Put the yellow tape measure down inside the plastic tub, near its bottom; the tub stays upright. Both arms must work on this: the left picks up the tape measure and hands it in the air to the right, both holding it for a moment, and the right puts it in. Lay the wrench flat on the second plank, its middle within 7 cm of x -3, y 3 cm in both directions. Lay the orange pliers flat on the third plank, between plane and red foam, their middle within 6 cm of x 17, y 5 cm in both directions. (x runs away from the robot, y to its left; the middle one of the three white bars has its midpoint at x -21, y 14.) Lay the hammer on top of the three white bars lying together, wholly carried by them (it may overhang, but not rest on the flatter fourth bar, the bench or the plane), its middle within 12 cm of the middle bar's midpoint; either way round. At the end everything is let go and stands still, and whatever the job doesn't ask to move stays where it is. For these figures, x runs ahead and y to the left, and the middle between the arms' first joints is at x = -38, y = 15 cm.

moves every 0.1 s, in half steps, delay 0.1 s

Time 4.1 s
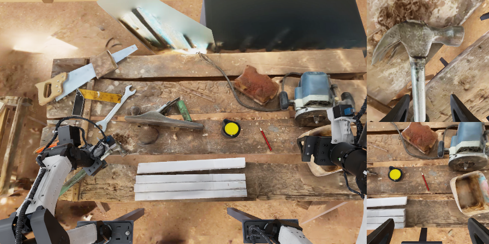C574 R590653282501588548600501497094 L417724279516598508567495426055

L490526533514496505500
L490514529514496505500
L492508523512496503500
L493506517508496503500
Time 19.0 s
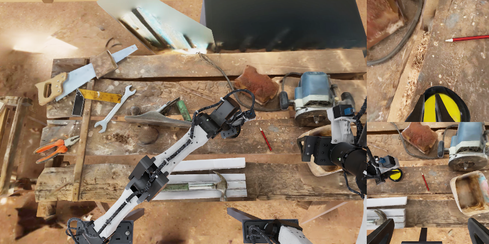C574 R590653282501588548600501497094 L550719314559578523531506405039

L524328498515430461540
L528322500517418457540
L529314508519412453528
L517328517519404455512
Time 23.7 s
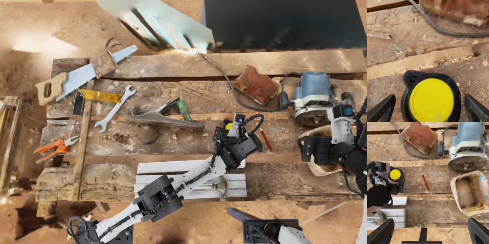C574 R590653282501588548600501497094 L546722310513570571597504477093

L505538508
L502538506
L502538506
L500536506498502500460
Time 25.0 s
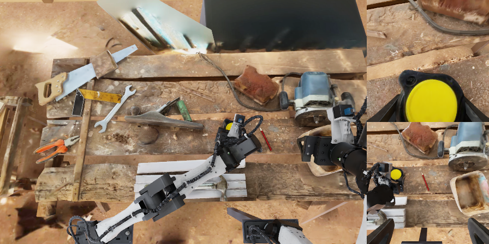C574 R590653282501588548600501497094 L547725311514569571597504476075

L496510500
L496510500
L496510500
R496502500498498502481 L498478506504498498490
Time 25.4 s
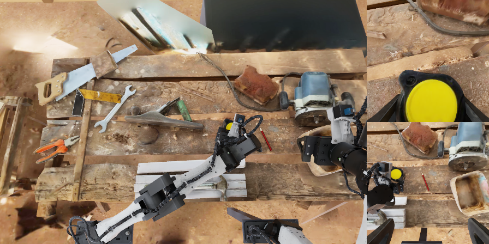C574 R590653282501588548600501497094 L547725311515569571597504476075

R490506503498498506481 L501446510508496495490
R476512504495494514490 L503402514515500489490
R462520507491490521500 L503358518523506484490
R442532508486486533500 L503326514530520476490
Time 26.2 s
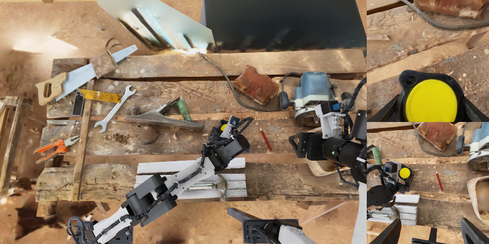C574 R582659285481589542598518504076 L541722309527567569592504461075

R380552503471474568500 L531222482567572433490
R380548503471474570500 L526244466565574435490
R384542505473476570500 L519266455564576437490
R392534510477478566500 L512284441562578439490
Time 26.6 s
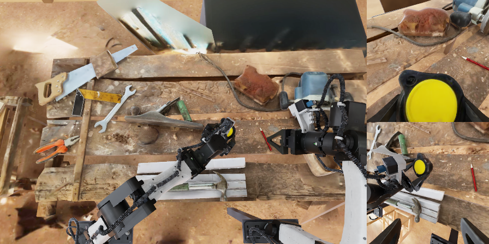C574 R568668286453585525588546511076 L538709305558551563576495435075

R398528509480478562500 L507294431560580439490
R412518508484482553500 L509300433556574442490
R424514506487484547500 L511302437554568444490
R442506502491486539500 L516312447548554448490
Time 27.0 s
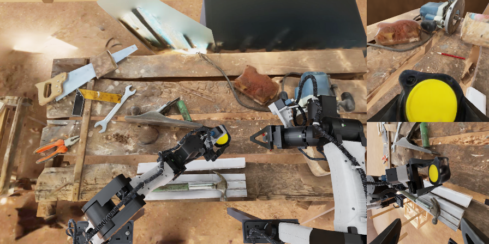C574 R556675289432572511573567512076 L534707297582538544550491414075

R454502499494490531500 L515328453543544455490
R468498498496492524500 L515336465539530461490
R474496496497494518500 L514344475536520465490
R478496496497494514500 L513346485534512467490
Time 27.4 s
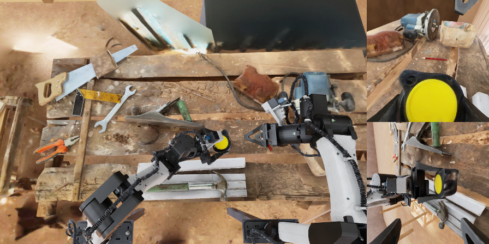C574 R552676290425566509566574513076 L534704292591528530533491406075

R481498493495494512500 L511352491532508470490
R481500493495494512500 L510354493532506472490
R481500493495494512500 L508356493532506472490
R483500493495496510500 L508362495530504474490
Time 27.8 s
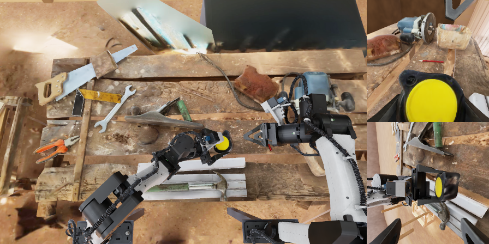C574 R550676290423564508564576514076 L535699291593524528530493405075

R489498491497496508500 L506384496524504476490
R495498492496498504500 L504418498517502485490
R500500494 L504454498509500491490
R500502494 L504482502
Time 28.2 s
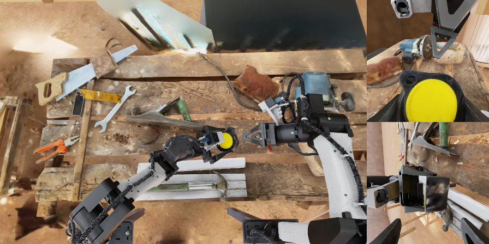C574 R549675290421561506561578515076 L535686291595512528528500404075

R502502496 L504496502
R502500496 L504498502
L502498504
L502498504
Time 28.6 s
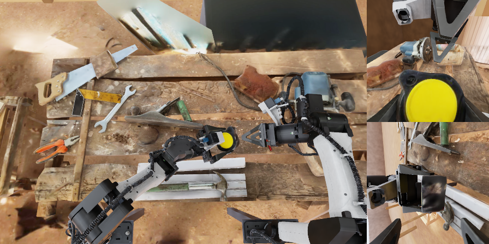C574 R549675289421561505561578514076 L535685291595511528528501404075

L500498506
L500500504
L500502504
L500504502
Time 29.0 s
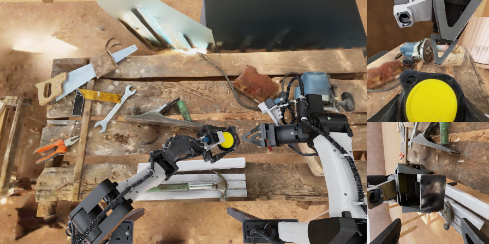C574 R549675289421561505561578513076 L536684291595510528528501404075

L498504502
L498506502
L498506502
L498504502
L500504500
hold
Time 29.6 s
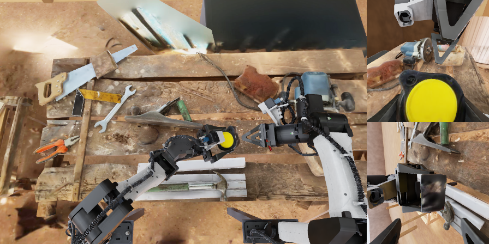C574 R549675289421561505561578513076 L535685291595511529529501404075

hold
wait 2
R494506500
R486512501
R468526504500500502500
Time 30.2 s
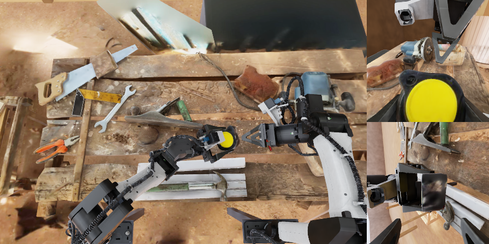C574 R549676289421561505561578513076 L535685291595511529529501404075

R452532508
R445534514504500504500
R443528520508500503500
R456516523510502503500
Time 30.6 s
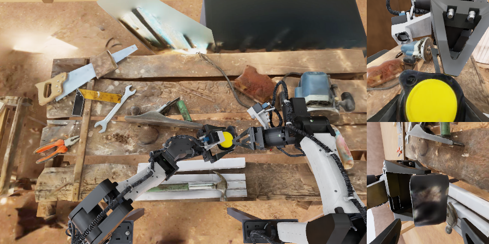C574 R542683287421561499560579510076 L535685291595511529529501404075

R464508523510504505500
R480500522510504505500
R487494519510504503500
R491488517510504503500
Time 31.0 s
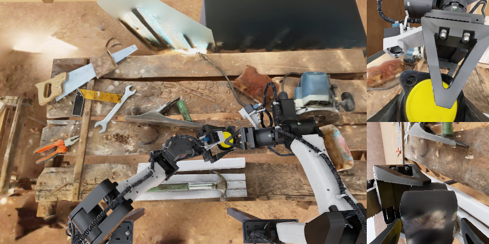C574 R537686288421561500560579510076 L535685291595511529529501404075

R493488513508502503500
R493488509508502503500
R492488507506502504500
R494488506506500504460
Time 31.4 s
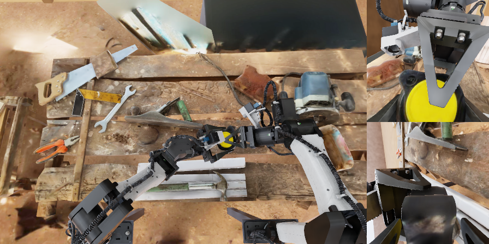C574 R537687289420560501560579511076 L535685291595511529529501404075

R496486504506500504460
R496486502506500504460
R500490502504500502461
R500490502504500502461
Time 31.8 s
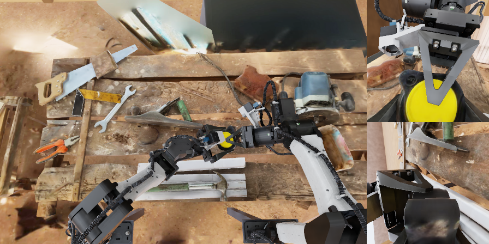C574 R537686290420560502560579511040 L535685291595511529529501404075

R500492502504500502461
R500494502
R500494502
R500496502 L500504502
R498496502 L500504502
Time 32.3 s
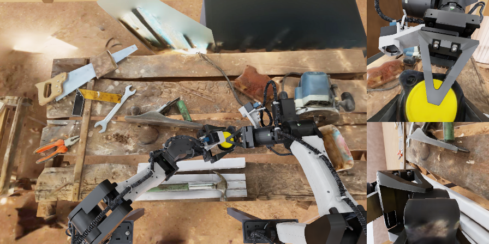C574 R537686289420560502560579512040 L535684291595511529529502404075

R498496502 L500504502
R500496502 L500504502
R500498502 L500504502
R498498502 L500504502
L500504502
L500504502
L500504502
L500504502
L500506502
L500504502
L500504500
L500504500
L500504500
L500504502
L500504500
L500504500
L500504500
L500504500
L500504500
L500504500
L500504500
L500504500498502500520
L500504500498502500520
L502504498498502500518
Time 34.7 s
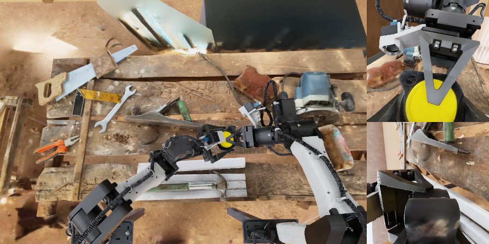C574 R536685291419559504558580515040 L536683292595509529529499404093

R503504492494500496490 L500514494
R505506490492500497490 L498520494502502506500
R503506488492500497490 L498520496502502506500
R503506490492500497490 L498520494502502506500
R503504492494500496490 L498520494502502506500
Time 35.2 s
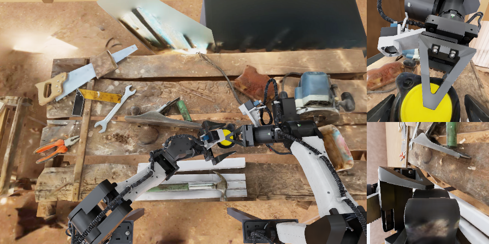C574 R536685291419558505558580515040 L536682292595509529530499404093

R510500493494500496490 L489518493500502506500
R516496497 L481518491
R538484499 L457516485498502506500
R556470504 L433506483
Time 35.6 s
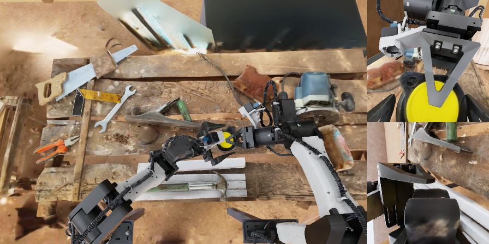C574 R536685289419559502558580513040 L535684291595511528528500404093

R587460508505502492490 L395490486498498506500
R604462502503500488490 L369464488502496506500
R620478491500498476490 L349462489501496512500
R631496484496496468490 L341484488495498520500
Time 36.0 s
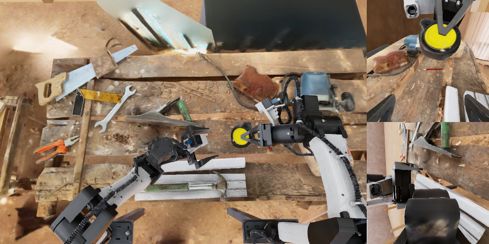C574 R549677291421560508561578516040 L519686289594515531531500405093

R645516475497498456490 L334514484486500531500
R652524473500500448490 L330538480481500538500
R658532470502500442490 L330550472475502540500
R660532472502500440490 L329558464471504540500
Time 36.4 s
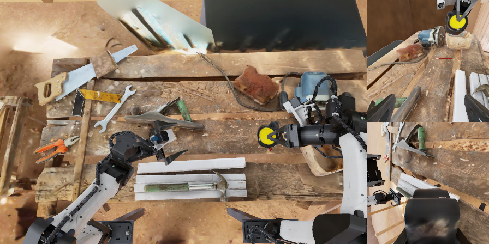C574 R574676290436575515577562517040 L488681294588526539538507408093

R665528476500496440490 L332560456469504538500
R669526476497494438490 L334546456471506536500
R669528476494494440490 L340528454474508532492
R669536476490494445490 L342520449474510530492
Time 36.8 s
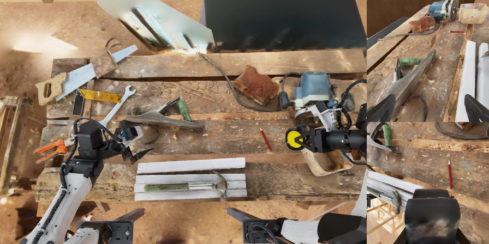C574 R595677288456587521589541518040 L462688295579545541543507410092

R667538476490494445490 L347530443468510528494
R667536480492496444490 L351540439462510525500
R653530485496496446490 L355536434462508523500
R644526493498498450490 L353530437464506525500
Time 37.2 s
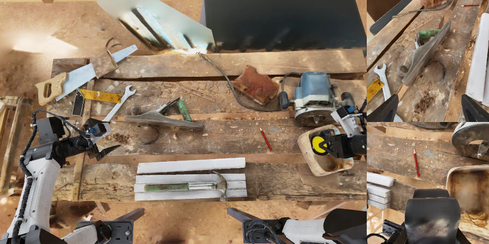C574 R618680284478595521597518518040 L430691297568561541545510411085

R616522499497498458490 L353526439464506525500
R594520501496500466490 L355524440462504525500
R570516503496500474490 L357524442462502523500
R554512504495502480490 L359524442459502521500
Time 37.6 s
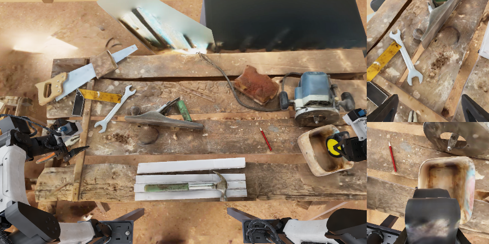C574 R628681283489597522598506520040 L401695297554575539546513412085

R546512503495502484490 L366530444459500519500
R542512501495504486490 L370536445461500517500
R542512501495504486490 L390550444463500511500
R542512501493504486490 L404560445464500505500
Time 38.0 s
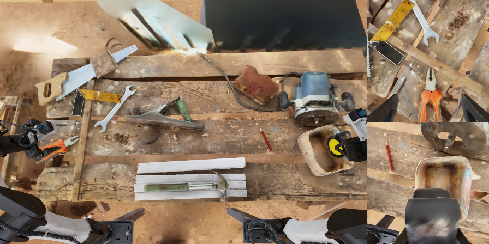C574 R628682283490597522598505521040 L377699297540584535547514413085

R536510501493504488490 L434562447468500498500
R526506500495504490490 L454560451473500492500
R514500499498502494490 L483542455477502490500
R506498498 L493528462481502489500
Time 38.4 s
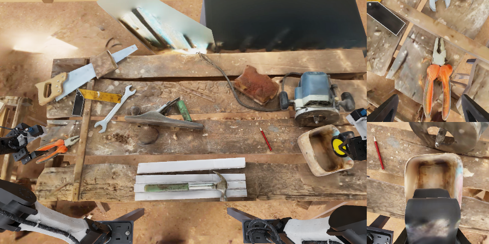C574 R633683284495598520598501520040 L363709295535589530547511412085

L505514466483500489500
L512504469485500489500
L514502469485498487500
L514502469485498487500
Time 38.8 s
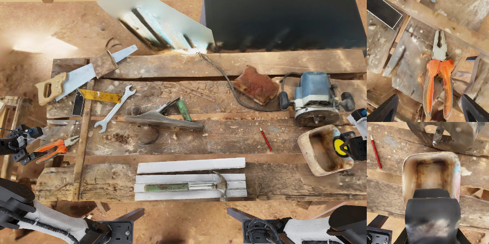C574 R634683283496598519598500519040 L361712294535589528546510412085

L514502469485498487500
L516502467485498487500
L520502466485498487500
L522500470485498487500
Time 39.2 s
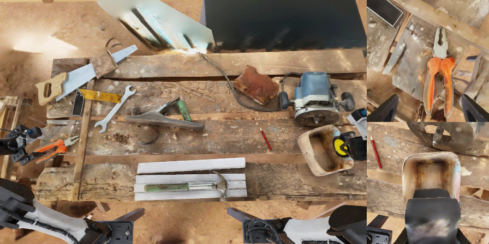C574 R634683283496598519598500519040 L360712294535590528546510412085

L524498476487500487500
L521498482489500489500
L515498487493500492500
L512496493
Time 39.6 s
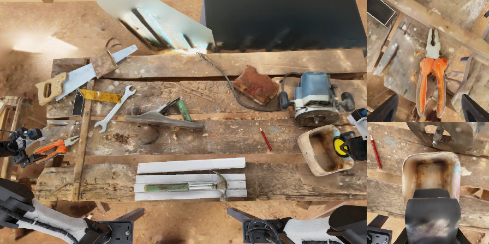C574 R634683283496598519598500519040 L361712291538589524547503412085

L506498496
L504498498
hold
hold
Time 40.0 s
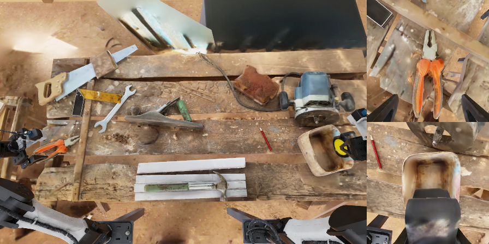C574 R634683283496598519598500519040 L362712290540589523547501412085

R498510500 L502508502
R498520500 L504518502
R498546500 L508542503
R496574498 L509562507502502502500
R494594496500502502490 L503576516504502506500
R496594500 L498584524507504508500
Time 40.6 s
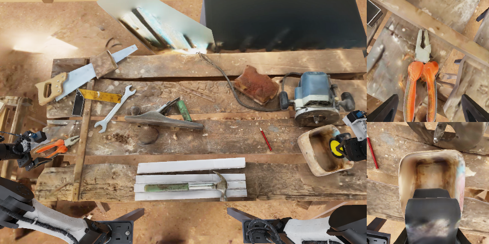C574 R633690283495598518598502519040 L365717288543588520547497412085

R500590506506502496490 L494582527507502508500
R505588510508504493490 L494578527507502508500
R505584510508504493490 L496558524507502508500
R503582508506504496490 L494542523507502508500
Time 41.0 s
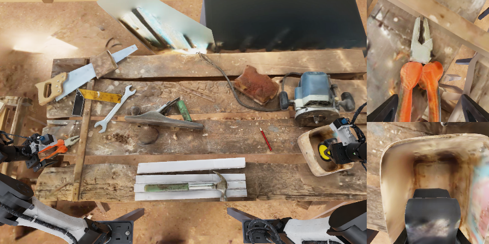C574 R633705282494598517598502519040 L365727288542588520547498412085

R502570506506504496490 L495532518504502506500
R500564504 L497526518504502506500
R496550502 L499522516504502506500
R496540500 L501520514
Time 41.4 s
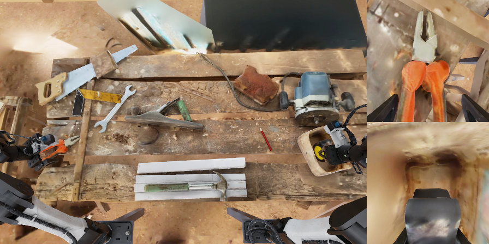C574 R634714283497598520598499518040 L364729289541589521547500411085

R494530498 L501518514
R490526495 L501516514
R487524491496502504490 L499514514502502504460
R485524489494502504490 L499514514502500504460
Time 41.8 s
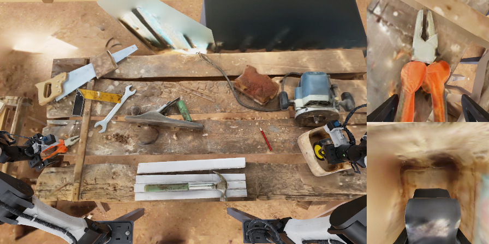C574 R635715285499598522598497518040 L364730290540589522546501411076

R485524489494502504490 L504512506500500500460
R485524489494502504490 L506512502498500498460
R487522489494500504490 L506512502498500498460
R491514493 L506512502498500498460
